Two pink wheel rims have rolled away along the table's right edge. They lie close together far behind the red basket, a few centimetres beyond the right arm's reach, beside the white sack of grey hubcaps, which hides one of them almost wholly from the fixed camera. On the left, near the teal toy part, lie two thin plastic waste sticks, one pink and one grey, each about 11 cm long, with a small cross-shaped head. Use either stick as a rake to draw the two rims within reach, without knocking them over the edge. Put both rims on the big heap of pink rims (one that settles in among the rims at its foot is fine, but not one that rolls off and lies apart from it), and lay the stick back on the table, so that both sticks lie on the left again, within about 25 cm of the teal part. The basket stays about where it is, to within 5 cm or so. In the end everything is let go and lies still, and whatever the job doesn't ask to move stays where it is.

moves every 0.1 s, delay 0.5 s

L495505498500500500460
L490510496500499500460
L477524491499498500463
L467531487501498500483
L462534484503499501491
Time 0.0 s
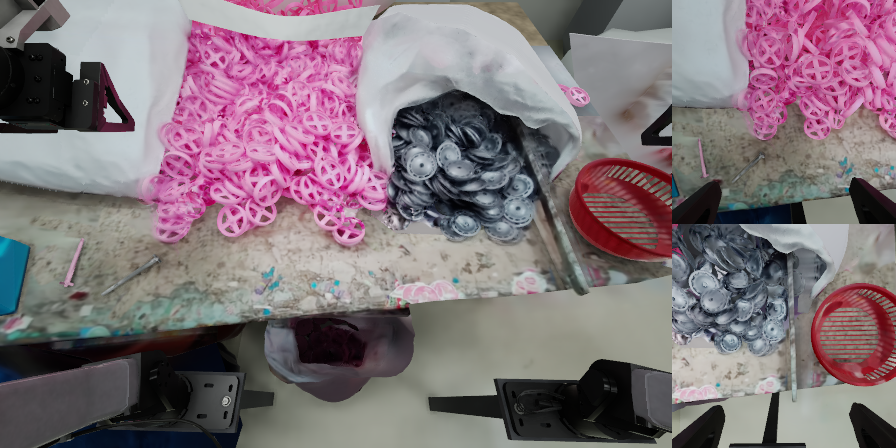C559 R603558317502589546600498500092 L426558320501588548600499499092

L463532486505501502500
L462532489506502502500
L460534490505503502500
L459535491505503502500
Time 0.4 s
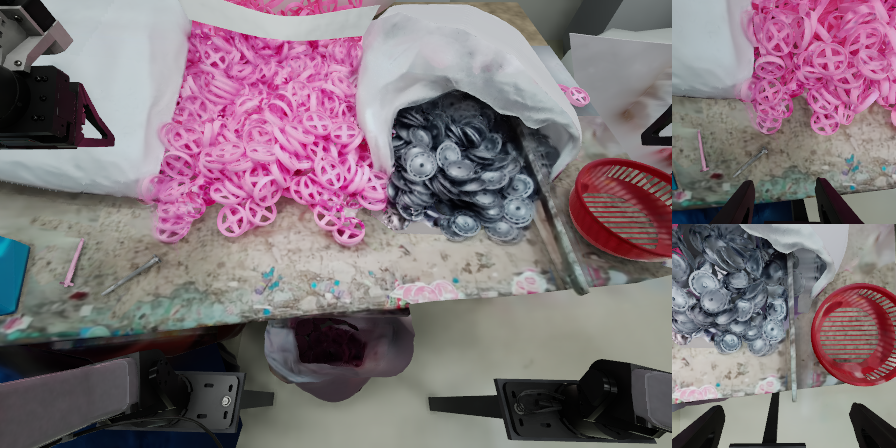C559 R603558317502589546600498500092 L418567317499591541600498505037

L460535492505503503500
L459539493504503503500
L456543493503503502500
L455544492503503502500
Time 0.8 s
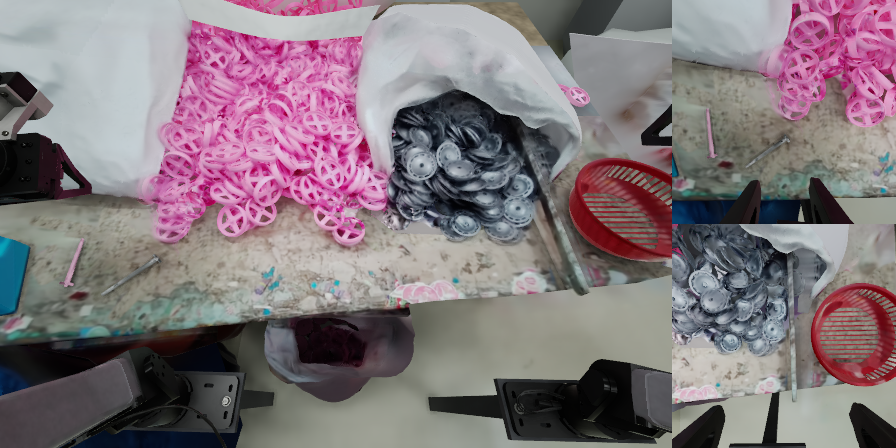C559 R603558317502589546600498500092 L404582310497592538599498513036

L455542493503502502500
L457541493503502503500
L457540493503502503500
L466532495503503502500
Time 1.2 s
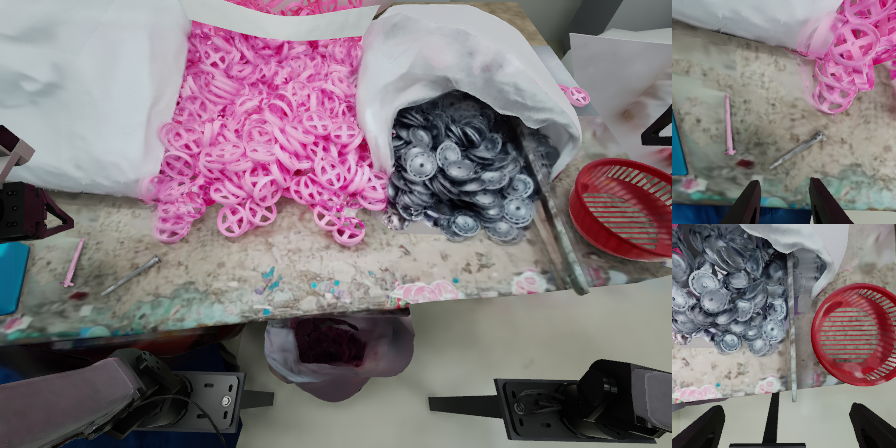C559 R603558317502589546600498500092 L388598303495593537598498517036

L475522498503503502500
L488510502504504502500
L496503504504504501500
L501502503503503499500
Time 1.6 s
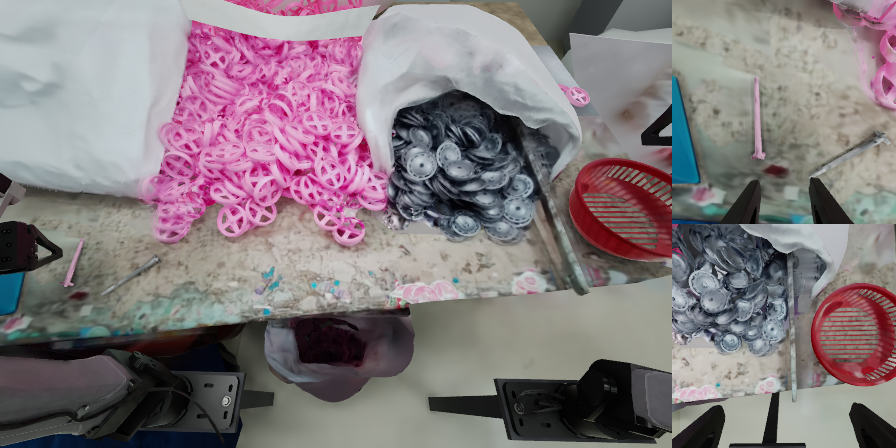C559 R603558317502589546600498500092 L375613298493593535598499521036

L504502502503502498500
L504502501502502497500
L505503501502502497500
L504503501502501497500
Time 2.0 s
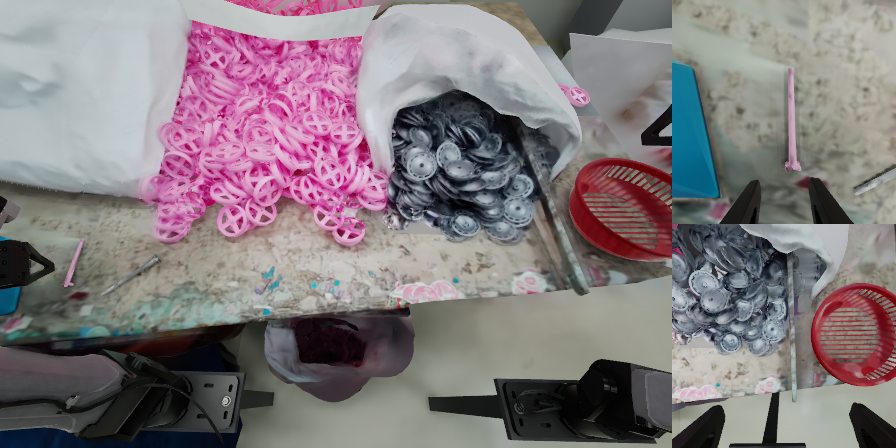C559 R603558317502589546600498500092 L369616298491593536598502520036

L504502501
L503502500
L502501500
L502501499
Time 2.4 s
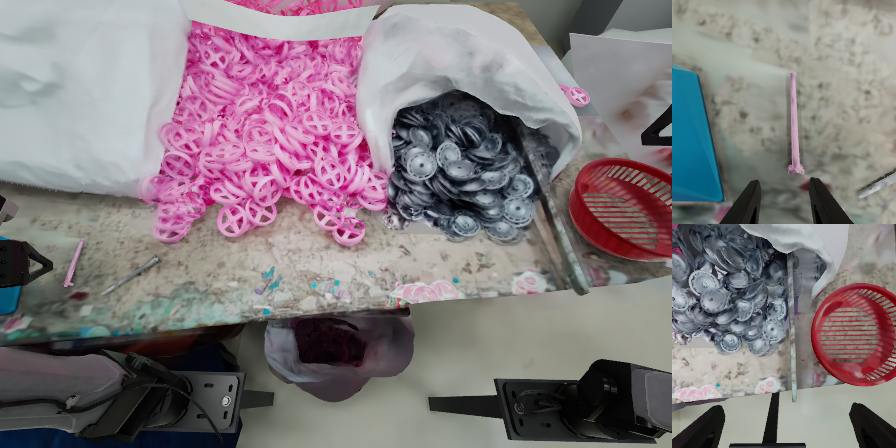C559 R603558317502589546600498500092 L369616298491592538598502518036

hold
hold
hold
hold
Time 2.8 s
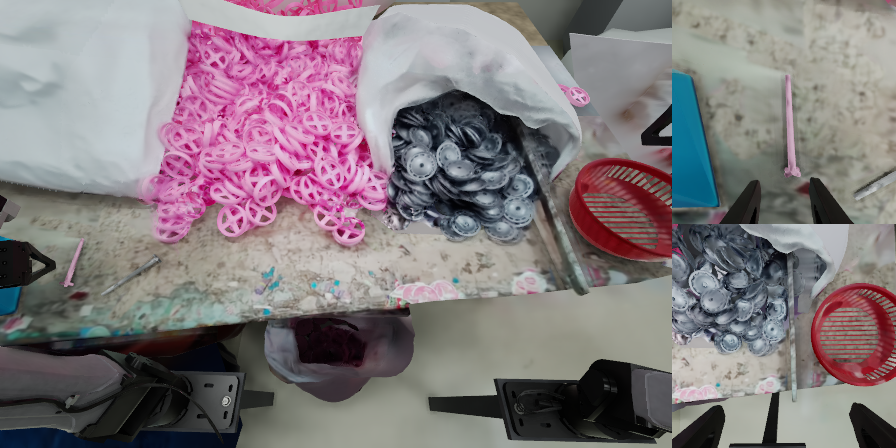C559 R603558317502589546600498500092 L370617298493592539598500518036

L500506503
L501512507499498500500
L500521515
L497527521500496501500
L494525521500496503500
L490521517500496504500
L487514511500496505500
L487512507500496505500
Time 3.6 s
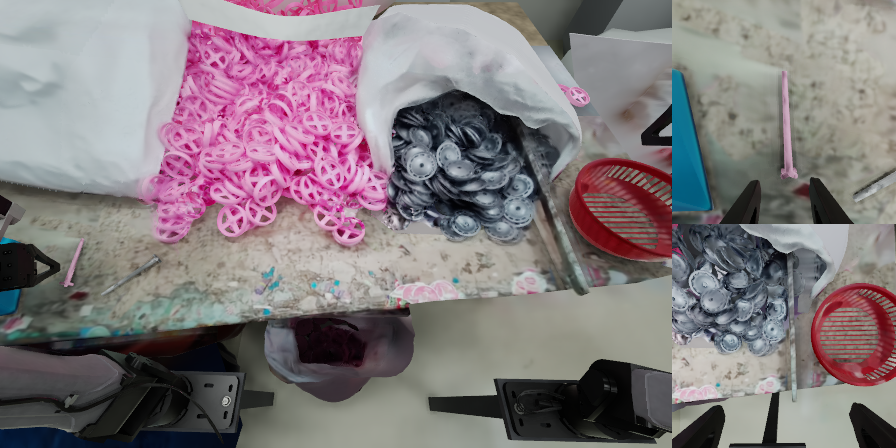C559 R603558317502589546600498500092 L371620299495592538598498518036

L490510504500497505500
L493508503499497504500
L493505502499497504500
L495505501498497503500
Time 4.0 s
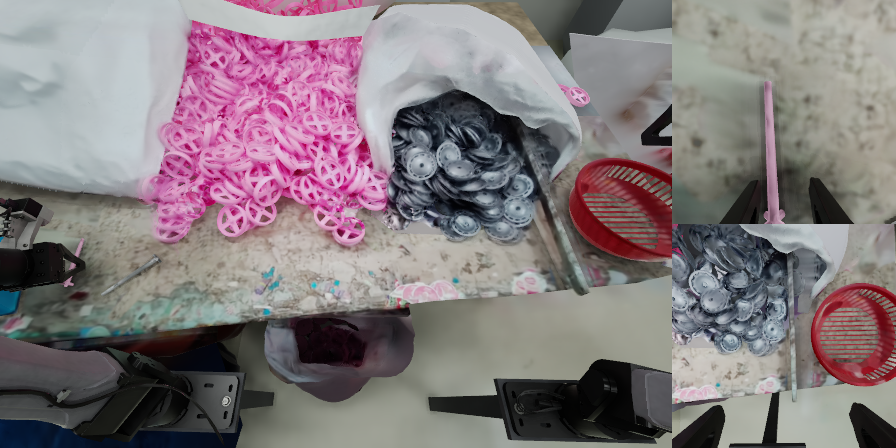C559 R603558317502589546600498500092 L372628304497592539598496518036

L496505500497498502464
L497505499497498502464
L498504499497498501486
L499504499497498501493
